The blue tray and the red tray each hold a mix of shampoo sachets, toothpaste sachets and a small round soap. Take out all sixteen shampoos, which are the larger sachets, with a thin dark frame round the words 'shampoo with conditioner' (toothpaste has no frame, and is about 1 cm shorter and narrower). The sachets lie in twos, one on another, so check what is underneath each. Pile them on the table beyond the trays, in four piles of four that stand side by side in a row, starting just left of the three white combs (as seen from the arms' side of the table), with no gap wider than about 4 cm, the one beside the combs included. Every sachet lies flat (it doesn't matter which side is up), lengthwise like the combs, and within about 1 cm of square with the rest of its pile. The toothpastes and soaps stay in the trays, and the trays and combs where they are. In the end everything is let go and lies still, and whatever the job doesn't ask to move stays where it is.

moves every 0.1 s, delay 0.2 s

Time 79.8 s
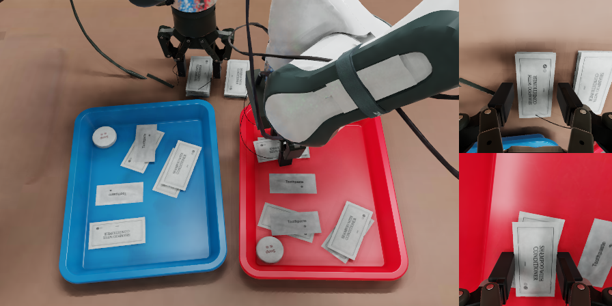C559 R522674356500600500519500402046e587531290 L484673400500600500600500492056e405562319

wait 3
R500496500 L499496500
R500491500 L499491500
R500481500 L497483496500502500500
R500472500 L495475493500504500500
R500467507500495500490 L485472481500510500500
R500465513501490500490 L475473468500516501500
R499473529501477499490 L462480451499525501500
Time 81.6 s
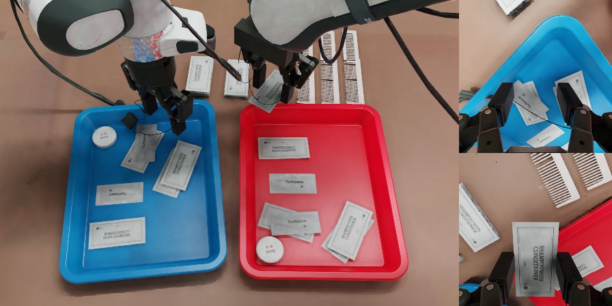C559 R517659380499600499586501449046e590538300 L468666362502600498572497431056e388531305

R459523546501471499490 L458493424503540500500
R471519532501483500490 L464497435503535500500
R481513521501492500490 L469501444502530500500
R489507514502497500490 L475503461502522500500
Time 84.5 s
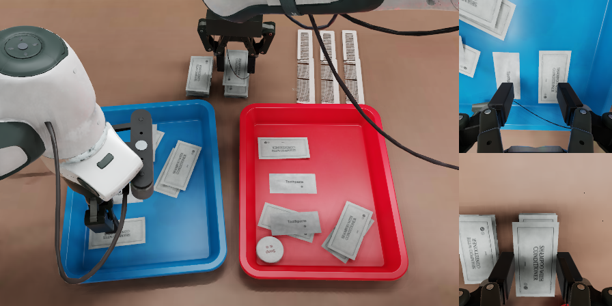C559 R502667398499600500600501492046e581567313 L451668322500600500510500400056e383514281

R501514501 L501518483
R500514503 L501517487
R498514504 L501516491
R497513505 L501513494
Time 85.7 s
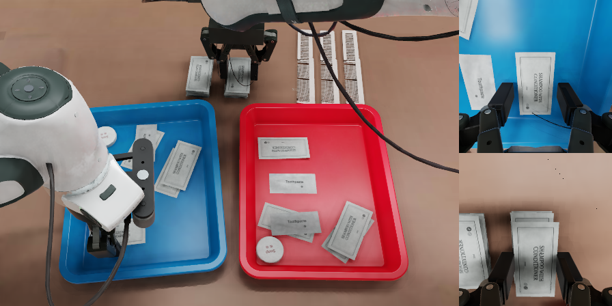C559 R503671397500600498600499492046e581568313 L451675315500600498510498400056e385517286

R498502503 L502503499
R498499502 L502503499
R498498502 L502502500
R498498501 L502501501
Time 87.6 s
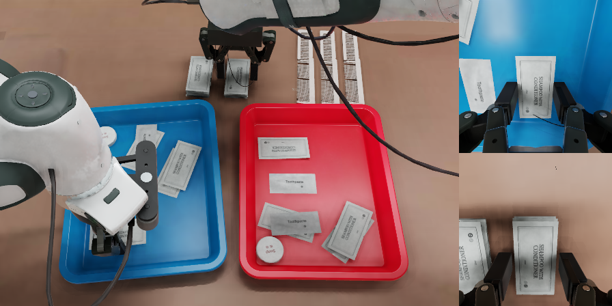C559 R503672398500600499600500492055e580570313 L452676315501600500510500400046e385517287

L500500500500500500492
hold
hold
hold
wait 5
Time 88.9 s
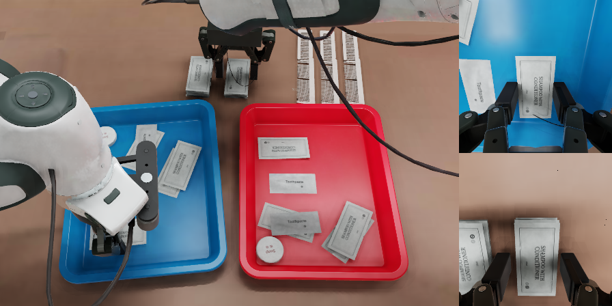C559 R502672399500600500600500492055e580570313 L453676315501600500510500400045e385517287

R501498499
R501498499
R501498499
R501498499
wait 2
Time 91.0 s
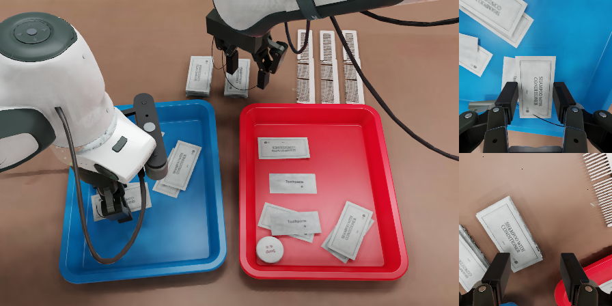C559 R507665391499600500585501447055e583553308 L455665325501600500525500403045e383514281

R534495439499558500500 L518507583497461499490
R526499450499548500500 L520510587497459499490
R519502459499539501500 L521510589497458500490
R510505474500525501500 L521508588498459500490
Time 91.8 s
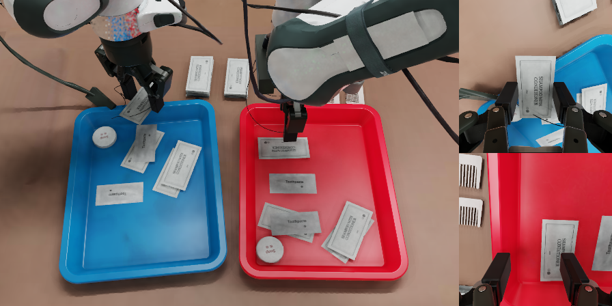C559 R525666365502600500503500400055e589530290 L460663378500600502590500456045e388532306

R491499499 L518517553498475499490
R491499499 L515517536498482498490
R491499498 L513515523498488498490
R492499499 L510508511497493498490
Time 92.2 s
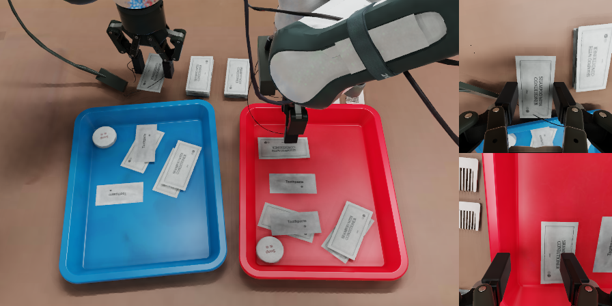C559 R525667365501600500501500400055e589530290 L463667397499600503599502483045e393543315

R493499499 L508501505497496499490
R495499501 L506496502498497499490
R497499502 L505495501498497499490
R499499503 L505496499498498498490
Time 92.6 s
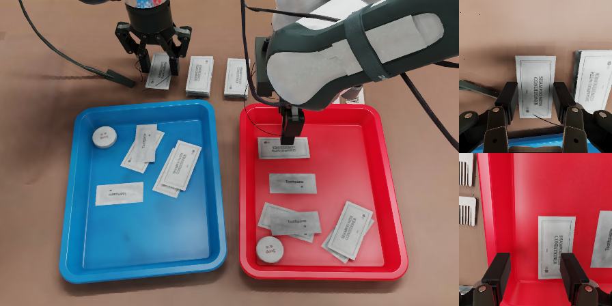C559 R524667363500600500501500400055e589530290 L464671401499600502599501489045e395550318

R499500503 L504497499498498498490
R499500502 L503498499
L501499500
hold
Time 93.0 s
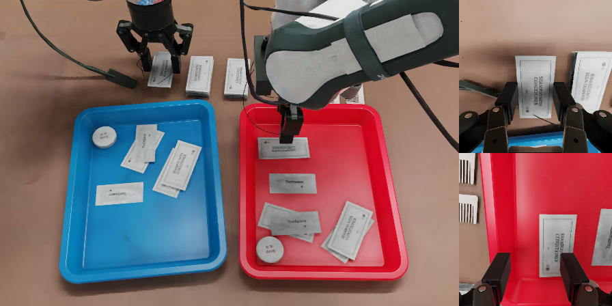C559 R523666364499600501501501400055e589530290 L465670401500600501600500491045e395550318

R500502500
R500502499
R500502499
R500502499
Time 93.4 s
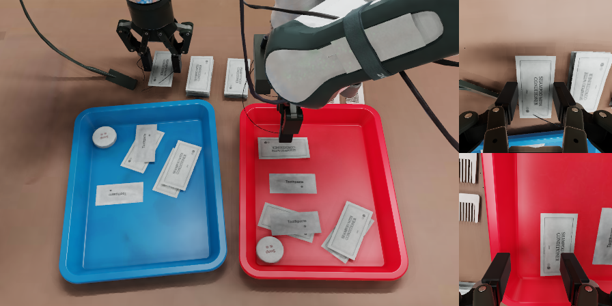C559 R523666364499600501501501400055e589530290 L465670401500600500600500492045e395550318

R500502499
R500502500
hold
hold
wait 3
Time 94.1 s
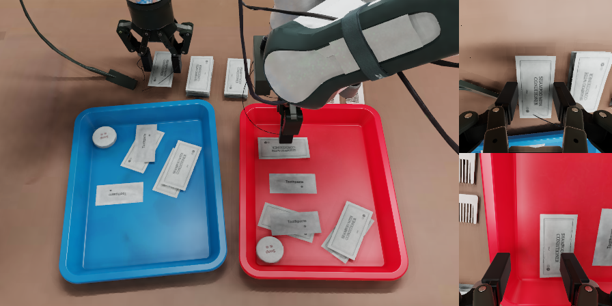C559 R523667364500600500501500400055e588530290 L466670401500600500600500491045e395550318

hold
R500502496 L500502500
R501504492 L500504500
R500508486 L500507501
R501512481 L501510502
R501515480 L501511502
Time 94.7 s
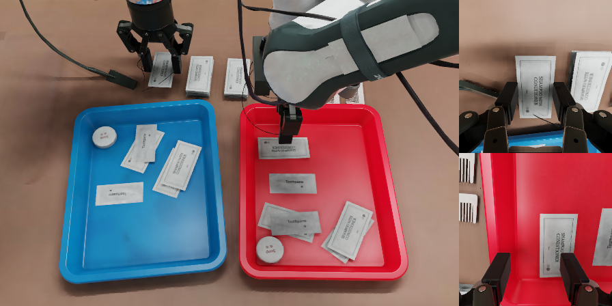C559 R523667364500600500501500400055e588531290 L465671401500600500600500491045e395551318

R501516481 L501512503
R501515485 L502510503
R501513489 L502508503
R501510492 L502506503
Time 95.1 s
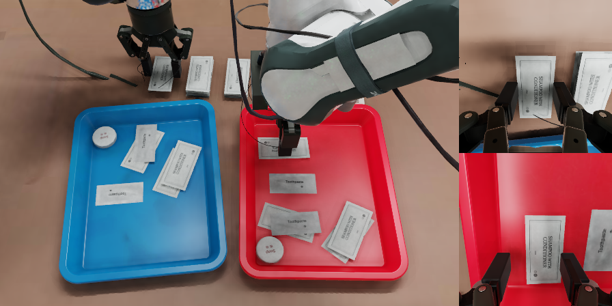C559 R523671359501600499501499400055e587531290 L465674401500600499600500491045e396552319

R501508494 L502504503
R501506496 L502503503
R500505496 L502502504
R500504496 L502501504
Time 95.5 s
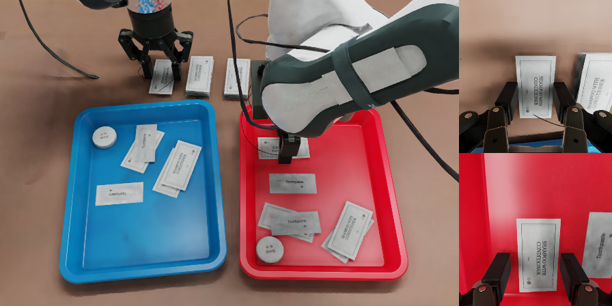C559 R523674358502600499501499400055e586532290 L465676401501600498600499491045e396553319

R500503496 L502501503
R500503496 L502501503
R500503497 L502501503
R500502497 L501501502
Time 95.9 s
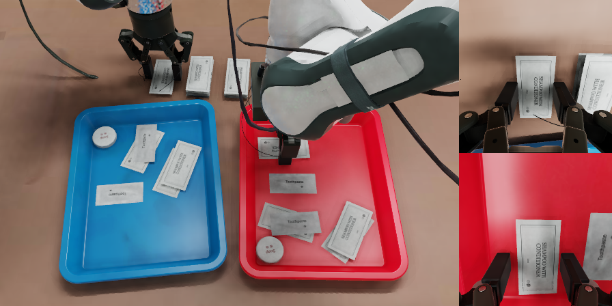C559 R523674358502600499501499400055e586532290 L465676401501600498600499491045e396554320

R501502496
R501500497
R501498498
R502498498
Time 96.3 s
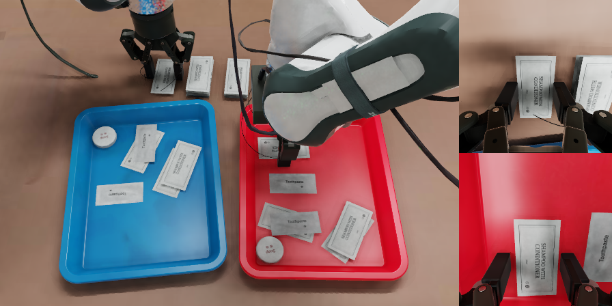C559 R523676357500600500501500400055e586532290 L466676402501600500600499491045e396554319

R502498498
R502498498
R502498498
R501498499
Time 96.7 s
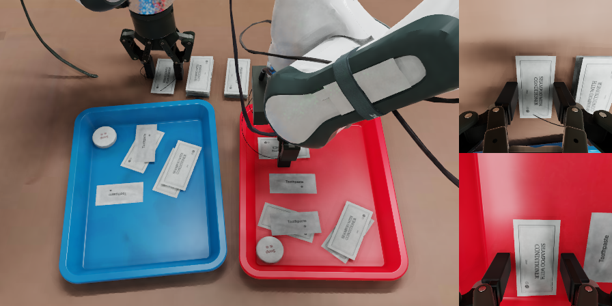C559 R523676357500600501501501400055e586532290 L466676402501600500600499491045e396554319

R501498500
R500498501
R500498501
hold
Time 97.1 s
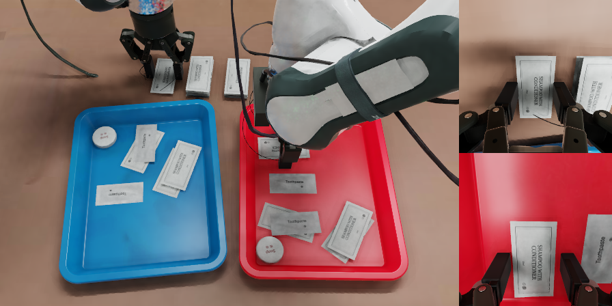C559 R523676356500600500501500400055e586532289 L466676402501600500600499491045e396554319

hold
hold
hold
hold
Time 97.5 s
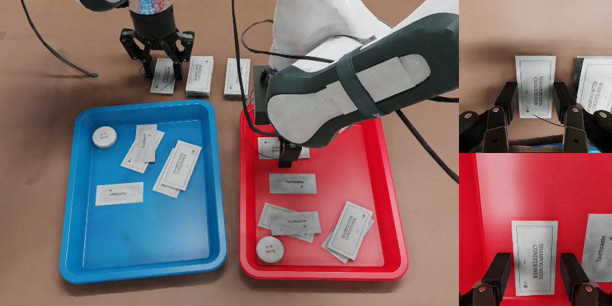C559 R523675357500600500501500400055e586531289 L466676402501600500600499491045e396554319

R500500500499500499481 L500500499500499500514
R500500500499500499481 L500500500500499500509
R500500500499500499482 L500499500500499500509
R500500500499500499490
R500500501500500499490
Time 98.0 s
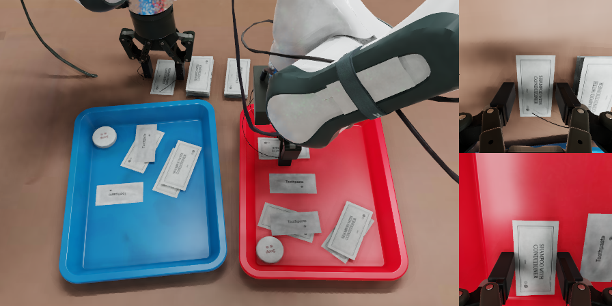C559 R523675357500600500501500400046e586531289 L466676402501600500600499491053e396554319

R500500501500500500490
hold
hold
hold
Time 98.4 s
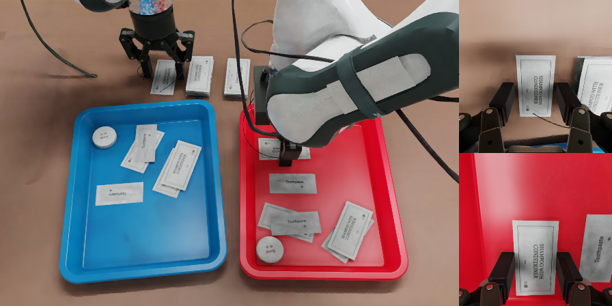C559 R523675356500600500500500400046e586531289 L466676402501600500600499491054e396554319

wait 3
R499496501 L500495500
R499492501 L500490500
R499483501 L500480500
R500474501500499499490 L500472499
R500469508500491499490 L498468489500500501494
R501468516500484499490 L495467478499499501494
R502476530501469499490 L491475459498497501495
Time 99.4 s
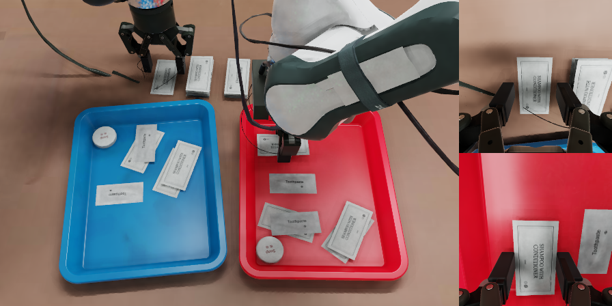C559 R522671357500600499501499400046e588530289 L466672403501600502600499491054e396551318

R502486541501459500490 L487484444497496501500
R501496551501448500490 L484491432497495500500
R498503558501442499490 L483495425498494499500
R495510563501438499490 L482499425498494499500
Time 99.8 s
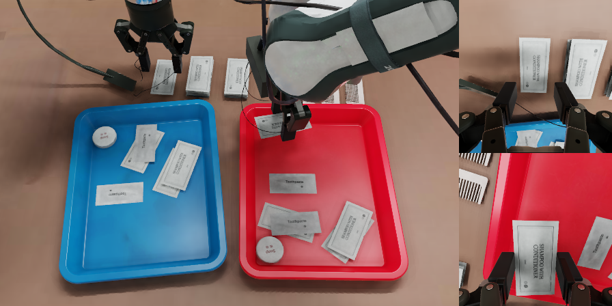C559 R522662364499600499529499404046e591529290 L466666395499600502600501494049e395543313

R491513565501437499490 L481501427498494499500
R489518562501439499490 L483502441498495499500
R489520559501442499490 L486503454498495498500
R489524550501452499490 L491500471498496498500
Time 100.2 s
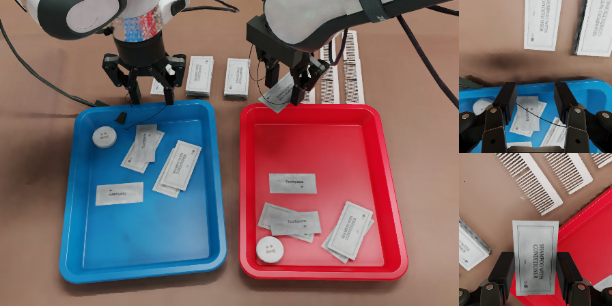C559 R523660380499600499579500439046e592535300 L463667376499600502600501498049e392533306

R489527542501460499490 L495498484498497498500
R490526529501473499490 L497496492498498498500
R491524518501483499490 L499495496499498498500
R493517510501490499490 L500496496499498498500
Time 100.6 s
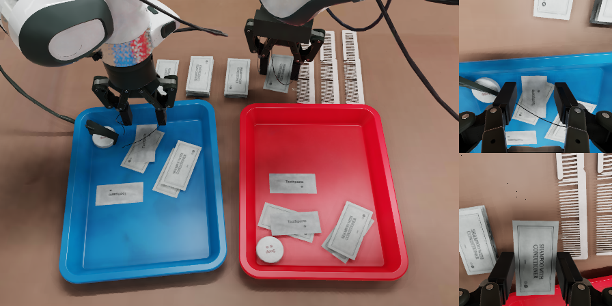C559 R523664393499600498598500481046e591545309 L460668368498600502600502500049e391529302

R495511506501493499490 L500496496498498498500
R497507505501494499490 L499496496
R498505504501495499490 L499496497
R499506504501495499490 L499498498
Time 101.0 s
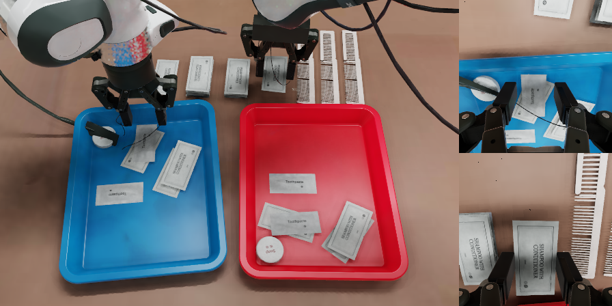C559 R521668396499600498599501488046e590550311 L460668367500600501600500502049e391528301

R499507504501495499490 L500499498
R498507503501496499490
R498506503
R498504502
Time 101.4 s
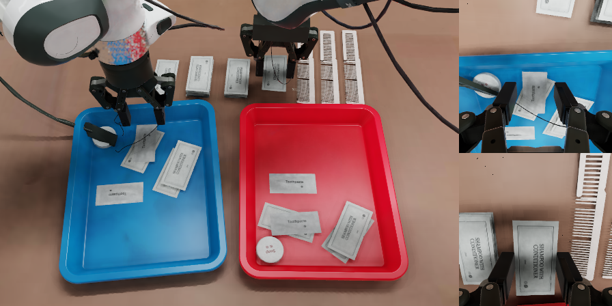C559 R521668396500600499600500491046e590551312 L460667367500600501600500503049e390528301

R499502502
hold
hold
R500498499
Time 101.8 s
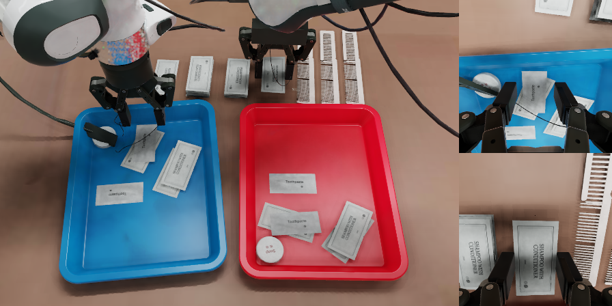C559 R521670397500600499600500493046e589552312 L460667367500600500600500502049e390527301

R501498499
R501499499
R501499499
R501499499
R501499499
R501499499
R501501499 L500502497
R501503499 L500504493
R501506499 L500508488
R501510499 L500512484
R501513499 L501514483
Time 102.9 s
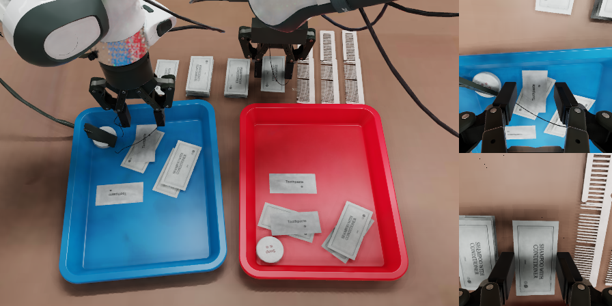C559 R520670397500600499600500493046e589553312 L459668366500600500600500501049e390527301

R501515499 L502515485
R500515500 L502514488
R499514501 L503513492503498500500
R499511503 L503511496503498500500
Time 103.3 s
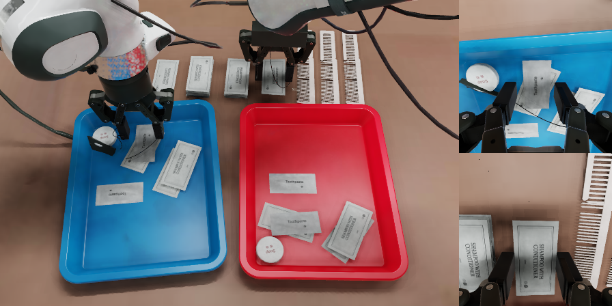C559 R521672396501600499600499493046e589553313 L459671361500600498600500500049e391527300

R498509503 L503510499503498500500
R498508504 L502509502503498500500
R498507504 L502509503503498500500
R498506504 L502508504503498501500
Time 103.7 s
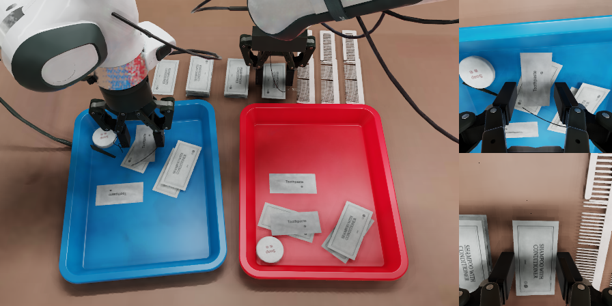C559 R521674396501600498600499493046e589554313 L459673358501600498600499500049e391528300

R498506504 L501508504503498501500
R498505504 L501507505503498501500
R499505503 L501507505503498501500
R500504502 L502506504503499501500
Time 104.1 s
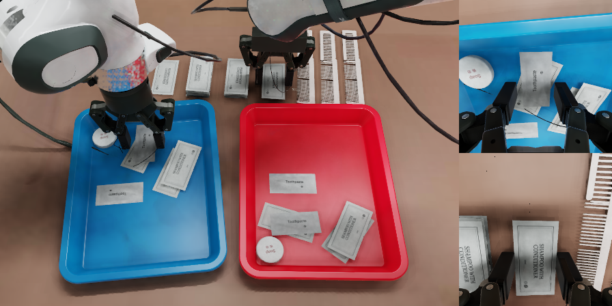C559 R521674396501600498600499493046e589555313 L459673358501600498600499500049e391528301

R500502501 L502504503
L501502502
L500500502
L500499503
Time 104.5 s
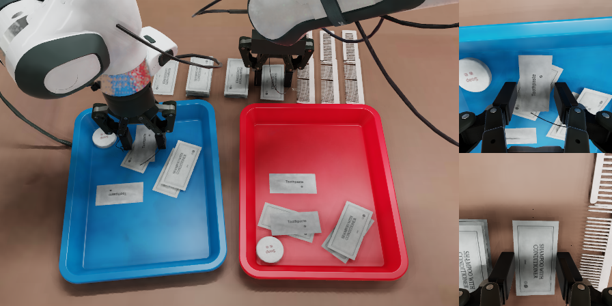C559 R521676397500600499600500493046e589555313 L460675359500600500600500501049e392529301

L500499502
L500499502
hold
hold
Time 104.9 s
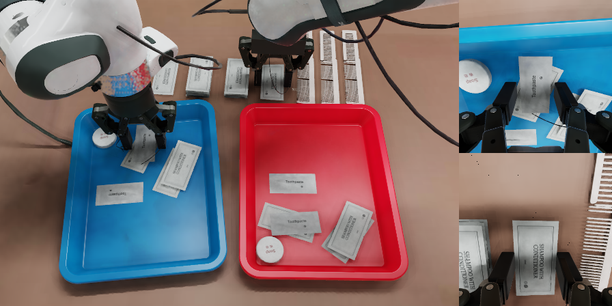C559 R521676397500600499600500493046e589555313 L459675359500600501600500502049e392529301

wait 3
R500499500500501500514 L500500499500500500481
R500499500500501500509 L500500499500500500481
R500499500500501500509 L500500499500500500481
L499501498499500500492
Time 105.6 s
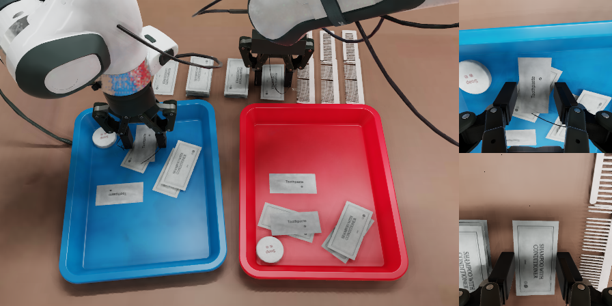C559 R521676397500600499600500493049e589555314 L460675360500600501600500502043e392529301

L499501498499500500492
L499501498499500500492
L499501498
L499501498
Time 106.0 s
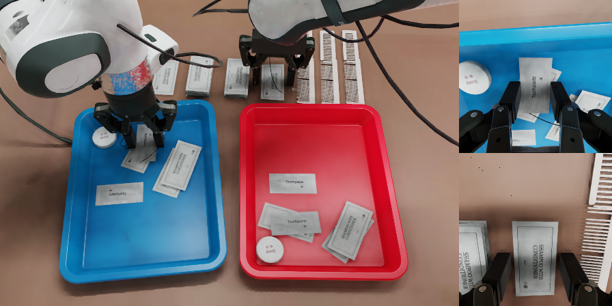C559 R521676397500600499600500493055e589555314 L460675360500600501600500501038e392529301

L499500498
L499500498
L499500498
L499500498
R500494499 L499496498
R500489499 L499491498
R501480499 L500485497
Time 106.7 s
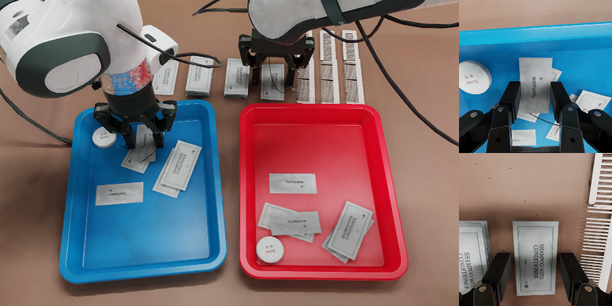C559 R521675397500600500600500492055e589555313 L460675360500600501600500502038e392529301

R501472497 L501478496
R504470485498493499493 L505477484
R505470474498486499493 L507478472
R507480452498472499494 L510482453
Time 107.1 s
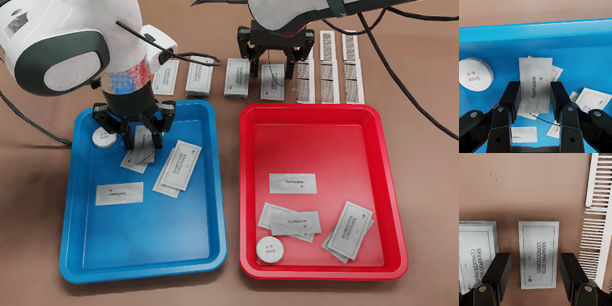C559 R520670398499600501600501493055e589553312 L460674359499600500600501502038e392528301

R511488434498460499500 L510486438
R514495417498449499500 L512487429
R516498406499441500500 L513487425503498499490
R519498398499436500500 L512487429503498499490
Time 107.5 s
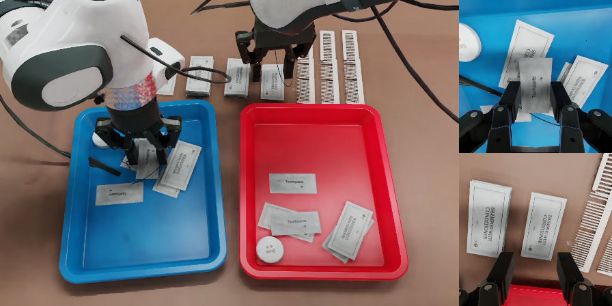C559 R519664388500600500598500518048e591544308 L463672346499600498600501500038e392525296

R521497395499433500500 L510487434503498499490
R522496397500433500500 L506488450503498498490
R522495401500434501500 L504489464504498498490
R521498413501440501500 L501490482503498498490
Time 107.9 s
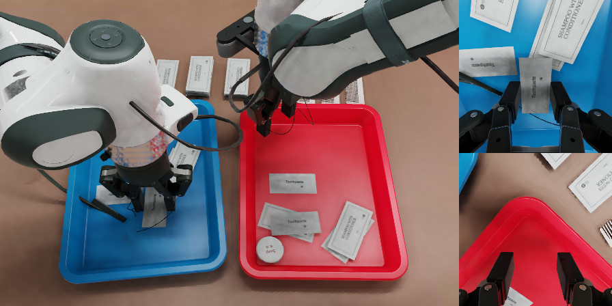C559 R520665360501600498569501573048e597531299 L468672324498600497600502500038e394521288

R520501423501446501500 L500490493503498498490
R518504444501458501500 L500490499503498498490
R515505459501468501500 L501491501503498498490
R511503479501480501500 L501491501503498498490
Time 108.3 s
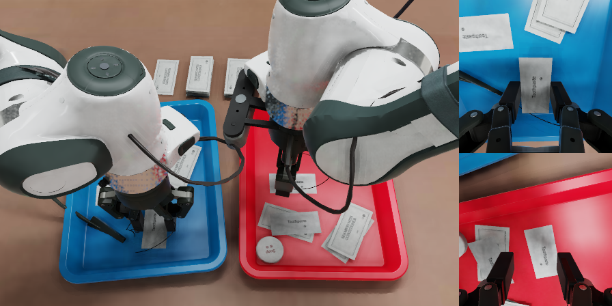C559 R523665334501600498518502598048e602522289 L468672317498600498600502500038e395519284

R508501491501487501500 L501491501503498498490
R505499498501492501500 L500491500503498498490
R504497500501494501500 L499493500
R503497500501495501500 L498495500
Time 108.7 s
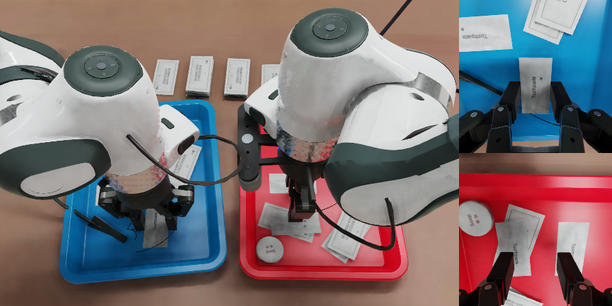C559 R526667327502600498500502600048e603520286 L469671318499600499600501501038e395519284

R502497499501495501500 L499498500
R503497499500496501500
R503498499 L501503500
R502498499 L501503500
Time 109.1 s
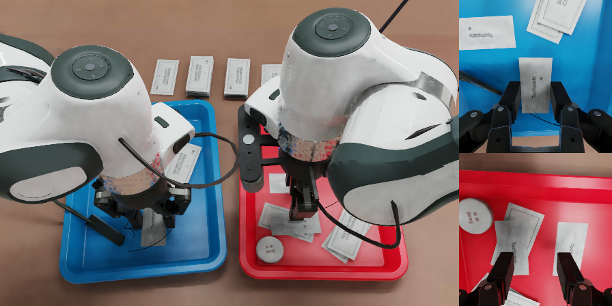C559 R526667327501600499496501600048e603520286 L468669317500600502600500502038e394517281

L501503500
L502503500
L502503500
L502503500
